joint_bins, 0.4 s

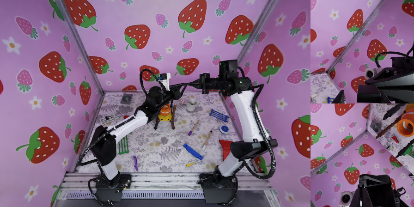R joints 8 97 122 -62 -42 96, 391 -135 428, 50 75 -44, -65 -1 -76, 3. L joints -42 99 84 26 11 -40, 386 -89 419, 58 -80 17, -69 -37 62, 44. Camera -124 55 882, 64 0 -77, 0 -100 -1

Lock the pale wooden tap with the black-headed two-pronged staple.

128 128 128 128 128 128 0 127 132 134 127 128 128 120
